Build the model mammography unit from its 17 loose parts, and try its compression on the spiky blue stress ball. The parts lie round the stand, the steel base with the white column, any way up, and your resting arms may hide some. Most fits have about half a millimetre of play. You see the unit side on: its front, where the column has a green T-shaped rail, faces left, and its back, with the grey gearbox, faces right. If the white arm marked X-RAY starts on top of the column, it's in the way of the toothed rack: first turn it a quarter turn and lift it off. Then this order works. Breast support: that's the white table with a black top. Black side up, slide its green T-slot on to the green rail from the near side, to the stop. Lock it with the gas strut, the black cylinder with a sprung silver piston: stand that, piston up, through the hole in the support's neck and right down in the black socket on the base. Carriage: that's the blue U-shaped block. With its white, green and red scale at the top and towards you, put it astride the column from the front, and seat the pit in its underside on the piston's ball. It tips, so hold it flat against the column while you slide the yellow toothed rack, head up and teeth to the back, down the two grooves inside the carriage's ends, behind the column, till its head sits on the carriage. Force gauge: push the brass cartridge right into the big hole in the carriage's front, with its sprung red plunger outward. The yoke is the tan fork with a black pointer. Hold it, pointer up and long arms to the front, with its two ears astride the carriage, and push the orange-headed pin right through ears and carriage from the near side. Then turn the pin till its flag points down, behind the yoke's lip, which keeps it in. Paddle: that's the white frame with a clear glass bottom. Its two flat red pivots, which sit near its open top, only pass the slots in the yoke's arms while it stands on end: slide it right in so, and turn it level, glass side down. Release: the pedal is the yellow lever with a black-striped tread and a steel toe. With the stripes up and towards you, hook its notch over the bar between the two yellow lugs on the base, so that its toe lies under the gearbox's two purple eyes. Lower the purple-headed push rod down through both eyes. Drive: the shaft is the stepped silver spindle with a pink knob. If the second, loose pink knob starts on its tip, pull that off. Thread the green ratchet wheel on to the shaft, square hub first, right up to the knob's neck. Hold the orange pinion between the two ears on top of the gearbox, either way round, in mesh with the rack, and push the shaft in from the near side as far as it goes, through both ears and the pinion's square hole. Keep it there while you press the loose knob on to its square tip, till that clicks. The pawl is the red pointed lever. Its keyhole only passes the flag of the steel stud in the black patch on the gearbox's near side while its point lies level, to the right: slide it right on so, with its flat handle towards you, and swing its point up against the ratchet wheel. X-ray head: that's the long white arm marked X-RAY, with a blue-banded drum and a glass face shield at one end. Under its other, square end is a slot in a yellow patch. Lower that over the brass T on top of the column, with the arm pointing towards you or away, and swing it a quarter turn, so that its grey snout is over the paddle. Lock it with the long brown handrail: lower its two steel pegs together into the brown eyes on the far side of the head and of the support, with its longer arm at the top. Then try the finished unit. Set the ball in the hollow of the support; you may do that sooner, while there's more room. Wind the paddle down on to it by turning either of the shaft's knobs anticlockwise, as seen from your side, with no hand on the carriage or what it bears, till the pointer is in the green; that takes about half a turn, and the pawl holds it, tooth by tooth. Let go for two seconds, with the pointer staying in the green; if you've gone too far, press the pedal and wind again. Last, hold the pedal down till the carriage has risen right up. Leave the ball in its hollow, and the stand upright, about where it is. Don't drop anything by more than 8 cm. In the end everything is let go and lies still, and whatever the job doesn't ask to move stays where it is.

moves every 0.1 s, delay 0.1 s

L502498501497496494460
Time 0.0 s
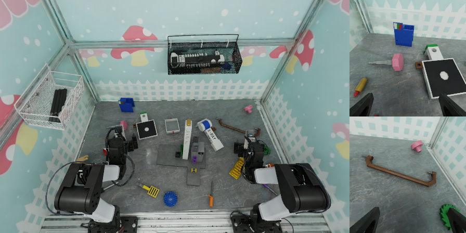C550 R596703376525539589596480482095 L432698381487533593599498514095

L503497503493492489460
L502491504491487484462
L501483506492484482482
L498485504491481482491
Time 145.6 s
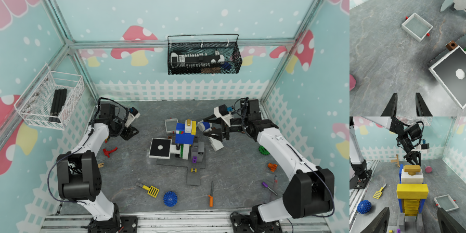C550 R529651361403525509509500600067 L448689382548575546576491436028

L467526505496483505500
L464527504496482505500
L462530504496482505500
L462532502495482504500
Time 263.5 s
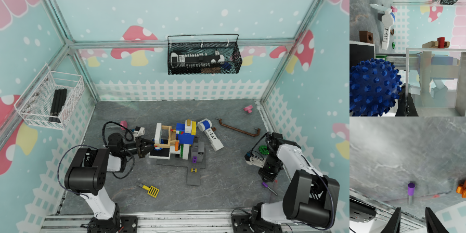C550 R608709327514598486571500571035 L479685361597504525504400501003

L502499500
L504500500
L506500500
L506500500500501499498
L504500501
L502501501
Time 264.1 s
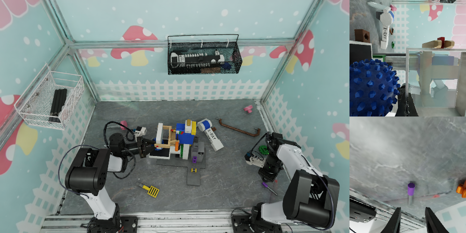C550 R608709327514598486571500571035 L480684360597504525504400500003

L502502501
L502502501
L501502501
L501502501
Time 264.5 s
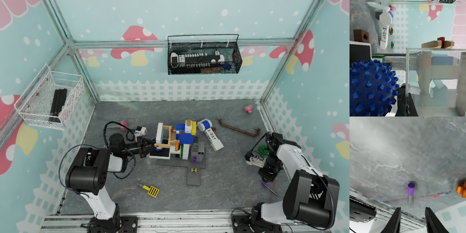C550 R608709327514598486571500571035 L481684360597503525503400500003

L501502500
L501502501
hold
hold
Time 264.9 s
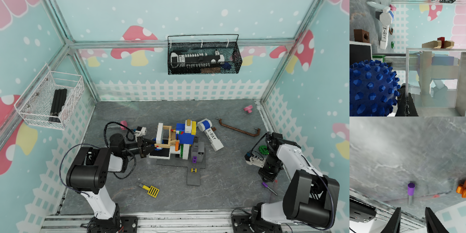C550 R608709327514598486571500571035 L481685360597503524503400500003

hold
hold
L498500501500499504498
L495499501501499508498
L494498501501499511498
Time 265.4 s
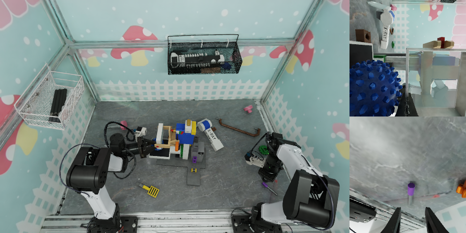C550 R608709327514598486571500571035 L481685360597504524504400500003

L494499500501499513498
L493502501501499515498
L493501501501498516498
L493500499502499517498
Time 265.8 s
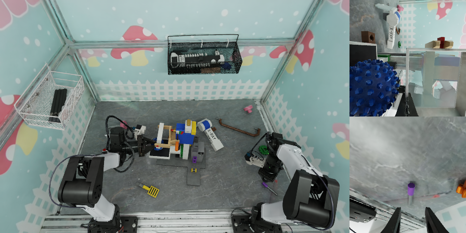C550 R608709327514598486571500571035 L480684361596515524515401500003

L494500499502498518498
L493500499502498520498
L493499499503498521498
L492499499503498523498
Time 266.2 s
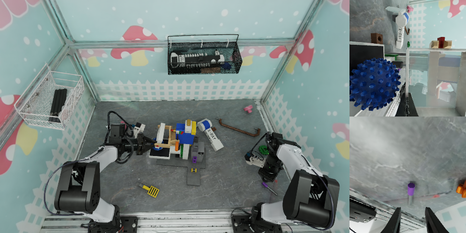C550 R608709327514598486571500571035 L478684361593529524530405499003

L492498499503498524498
L491497499503498526498
L491497500503498527498
L491496500503498528498
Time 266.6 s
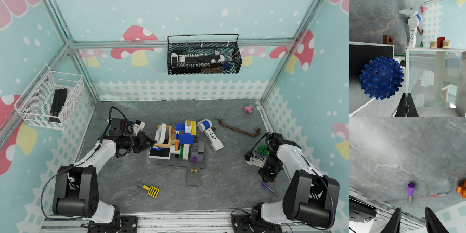C550 R608709327514598486571500571035 L476684361584548525550414497003

L491495500503498529498
L491494500503498529498
L491493500503498528498
L492492500503498527498
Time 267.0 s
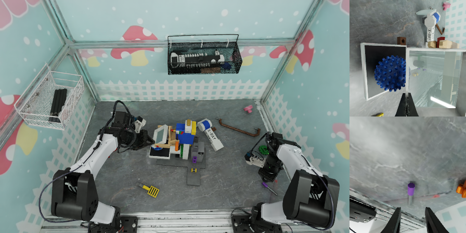C550 R608709327514598486571500571035 L474683361566570527573432495003

L492491499503498526498
L493491499503498526498
L493491499502498526498
L493492499502498525498
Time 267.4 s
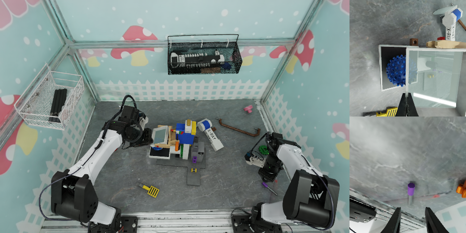C550 R608709327514598486571500571035 L472680361543585530590457493003

L494492499501498525498
L494492499501497522498
L495492499501497521498
L496493498501498515498
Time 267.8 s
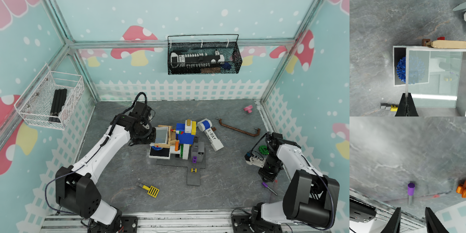C550 R608709327514598486571500571035 L471678362519593532598483493003

L496494498500498511498
L497496498500498506498
L497497498499498503498
L498497498
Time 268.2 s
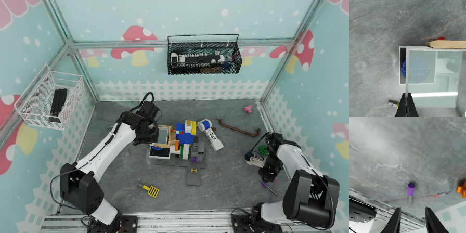C550 R608709327514598486571500571035 L470677362507594534600495493003

L498498498
L499498498
L499498498
L499498499
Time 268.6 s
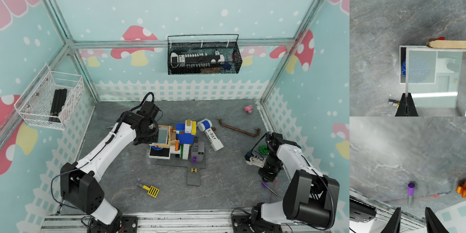C550 R608709327514598486571500571035 L470677361507594533600495493003

L499498499
hold
hold
hold
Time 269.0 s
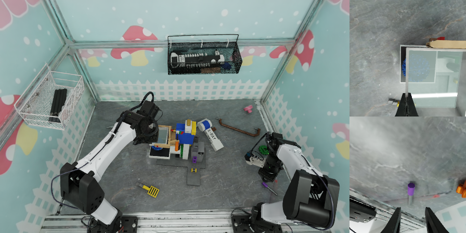C550 R608709327514598486571500571035 L470676361506594533600495494003

hold
L499500500500500500514
L499500500500500500510
L499500500500500500507
hold
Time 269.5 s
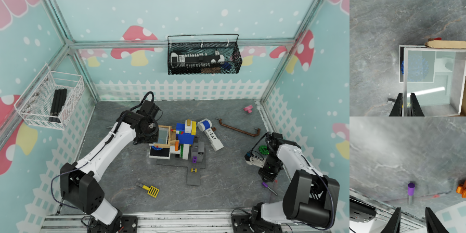C550 R608709327514598486571500571035 L471676361507594533600494494013

L499502499
hold
hold
hold
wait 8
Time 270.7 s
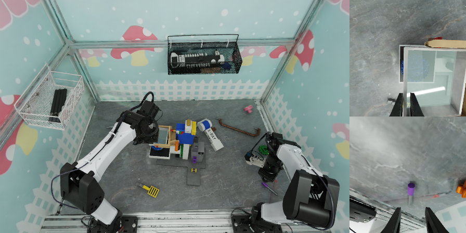C550 R608709327514598486571500571035 L471676361507594532600495494013

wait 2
L499486496
L499472492500501499500
L494466493497503495500
L490467496494505490500
L487484500489507486487
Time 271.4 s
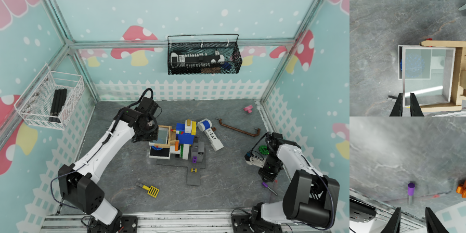C550 R608709327514598486571500571035 L470670361510594533599492493013

L486499503486508483487
L491511506486510480500
L495515508487511478500
L498514509490511475500
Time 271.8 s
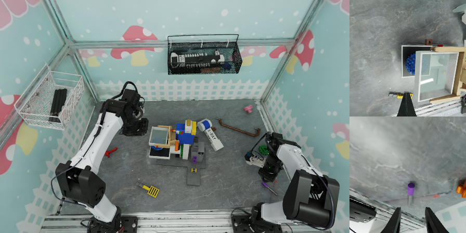C550 R608709327514598486571500571035 L463669364525594523597476493000

L501515509492511474500
L505518507493511473500
L507522504493511472500
L509528502494509471500
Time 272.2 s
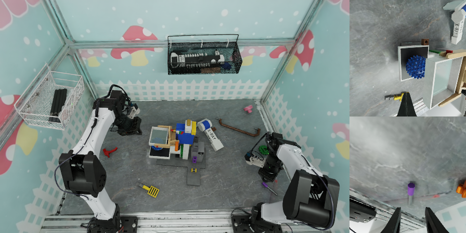C550 R608709327514598486571500571035 L459675368546588513589455491000

L509530502495508471500
L509529501497506472500
L510524503498505475500
L509519502499503478500
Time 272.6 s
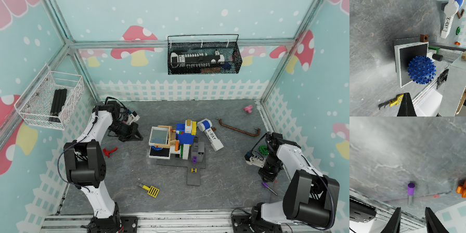C550 R608709327514598486571500571035 L459687367566575503575435492000

L508510503501502482500
L511506501501501485500
L513503501500501488500
L514503500499501489500
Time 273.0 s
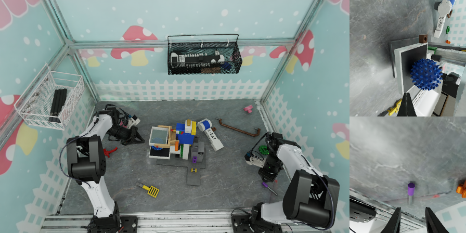C550 R608709327514598486571500571035 L460693368575566503566426490000

L513504499499501490500
L513504498498501491500
L513504497497501491500
L514504498497501491500
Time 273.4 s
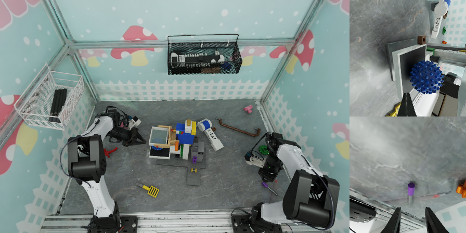C550 R608709327514598486571500571035 L462694368578563503563423489000

L512503498497500492500
L509502498497500493500
L507499499497500494500
L506498499496500494500
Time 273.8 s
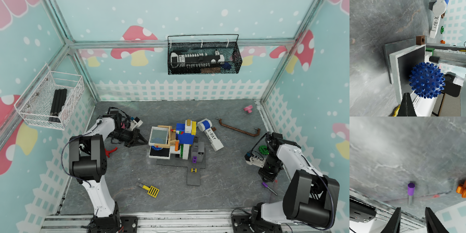C550 R608709327514598486571500571035 L464696368580561503560421488000

L506498498496500495500
L506499498496500495500
L505498498497500496500
L504497498497500497500
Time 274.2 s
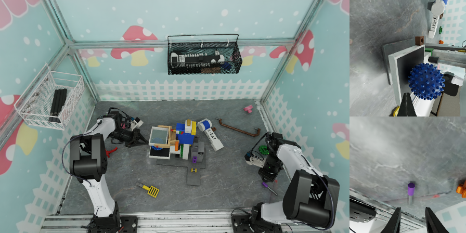C550 R608709327514598486571500571035 L465696368581559503558420489000

L502497498
L501498499
hold
hold
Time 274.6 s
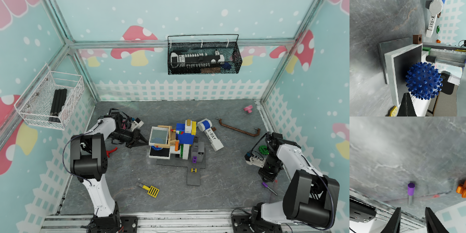C550 R608709327514598486571500571035 L466695367582557501556418492000

hold
hold
hold
hold
